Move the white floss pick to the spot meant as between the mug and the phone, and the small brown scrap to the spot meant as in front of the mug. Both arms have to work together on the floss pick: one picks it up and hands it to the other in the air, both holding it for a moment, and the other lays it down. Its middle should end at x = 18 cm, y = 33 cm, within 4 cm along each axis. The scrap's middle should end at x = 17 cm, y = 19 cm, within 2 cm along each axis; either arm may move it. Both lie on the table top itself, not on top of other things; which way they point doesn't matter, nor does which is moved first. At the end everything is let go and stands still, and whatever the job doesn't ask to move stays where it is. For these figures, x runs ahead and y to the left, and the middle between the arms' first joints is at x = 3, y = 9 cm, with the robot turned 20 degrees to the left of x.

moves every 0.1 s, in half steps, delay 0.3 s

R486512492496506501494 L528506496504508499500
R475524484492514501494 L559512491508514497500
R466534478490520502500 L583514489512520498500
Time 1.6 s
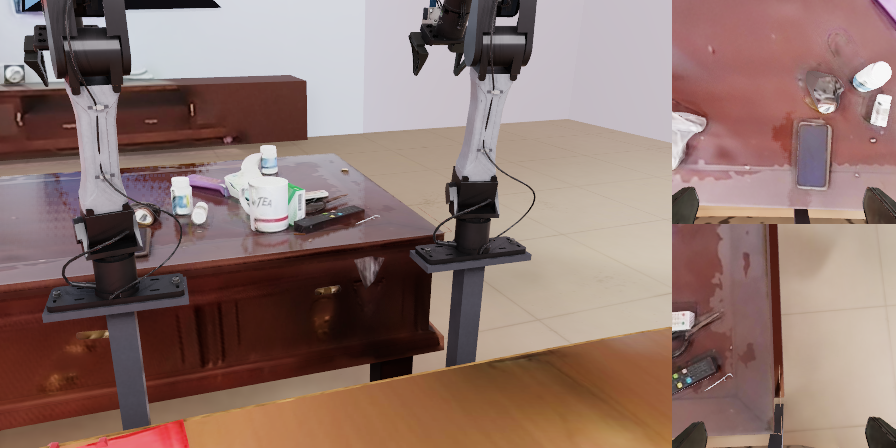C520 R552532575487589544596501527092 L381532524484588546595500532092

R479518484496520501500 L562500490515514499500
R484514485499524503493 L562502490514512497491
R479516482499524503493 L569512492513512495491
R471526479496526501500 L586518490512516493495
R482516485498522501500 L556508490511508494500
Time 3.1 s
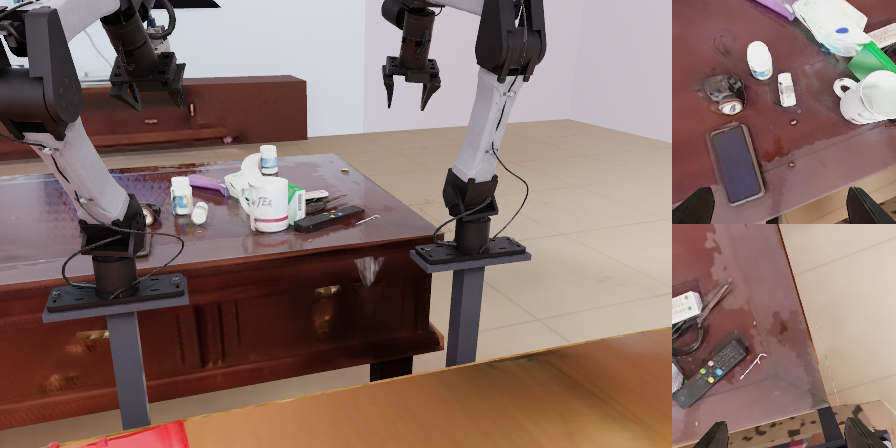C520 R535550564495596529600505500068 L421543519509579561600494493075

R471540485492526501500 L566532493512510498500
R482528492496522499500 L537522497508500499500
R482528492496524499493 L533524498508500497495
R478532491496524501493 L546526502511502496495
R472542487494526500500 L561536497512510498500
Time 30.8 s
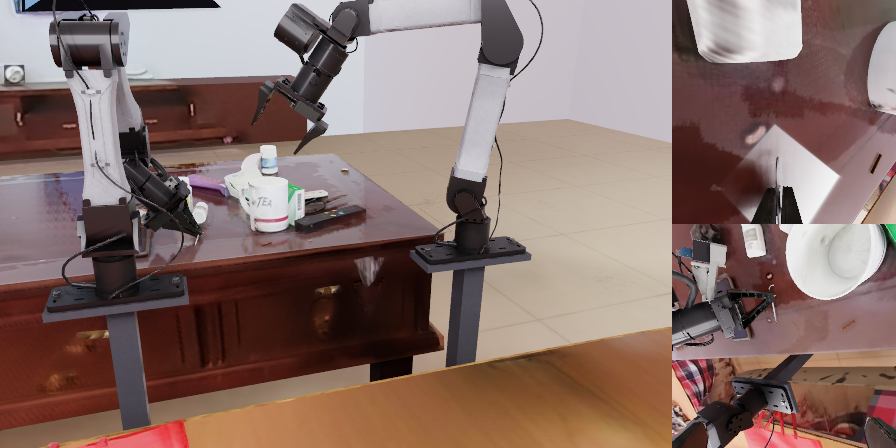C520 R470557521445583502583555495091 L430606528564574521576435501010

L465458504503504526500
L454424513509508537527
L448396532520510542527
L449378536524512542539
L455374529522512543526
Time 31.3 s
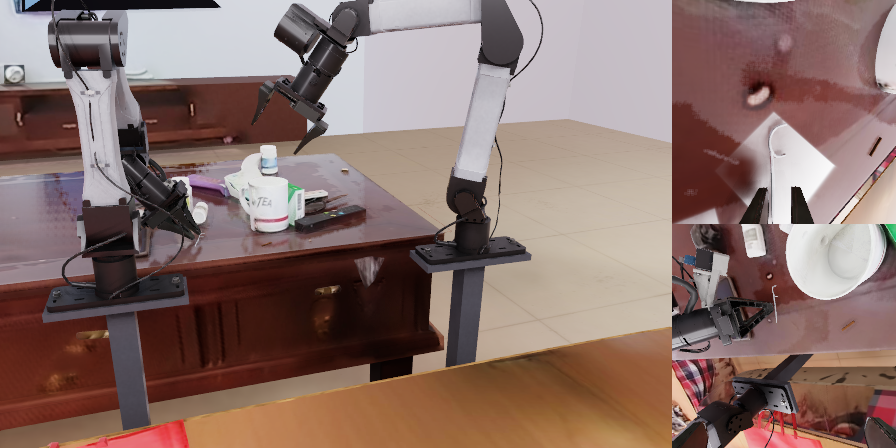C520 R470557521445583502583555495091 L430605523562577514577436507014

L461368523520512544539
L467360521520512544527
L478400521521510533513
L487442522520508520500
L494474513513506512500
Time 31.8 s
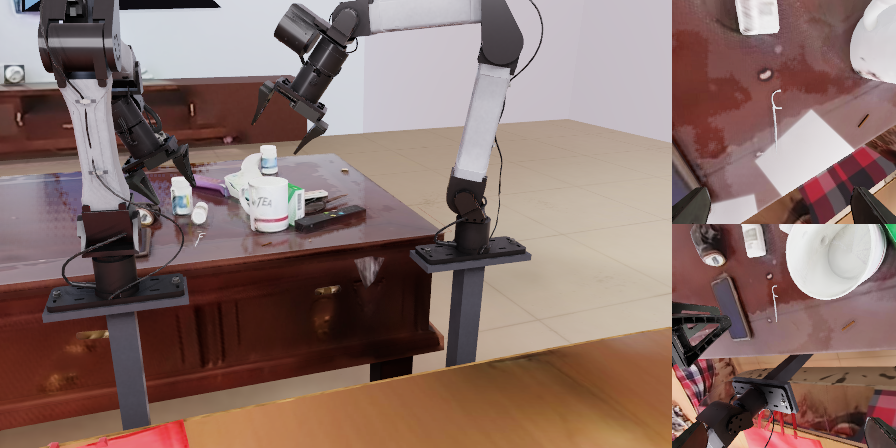C520 R470557521445583502583555495091 L422585524544589513589455502079

L500478511509506507500
L502476510511506507500
L504476511510506505500
L504478511510504503500
L503482508509502501500
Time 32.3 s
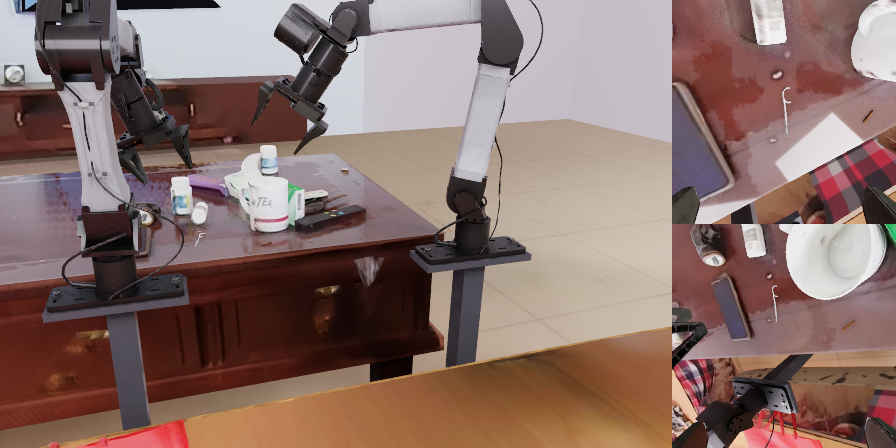C520 R470557521445583502583555495091 L419575524533593515594467499092

L501490504
L501496502
hold
hold
hold
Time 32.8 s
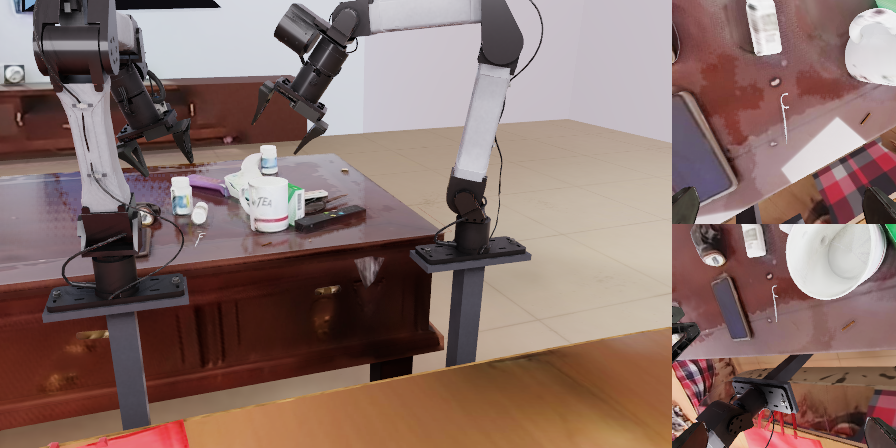C520 R470557521445583502583555495091 L419572526532593518595468495092

hold
hold
hold
hold
hold
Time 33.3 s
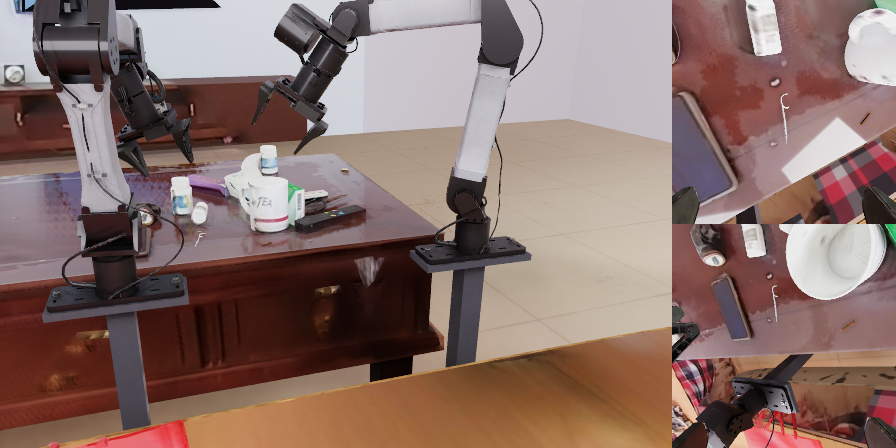C520 R470557521445583502583555495091 L419572526532593518595468495092

hold
hold
hold
hold
hold
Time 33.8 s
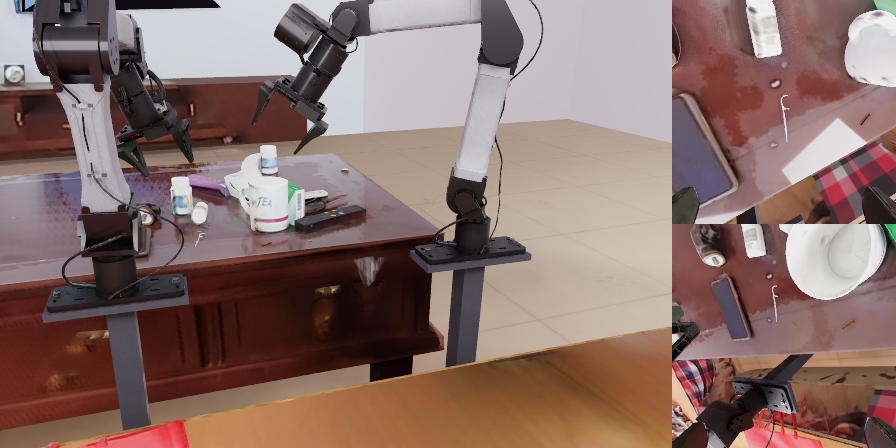C520 R470557521445583502583555495091 L419572526532593519595468495092

done
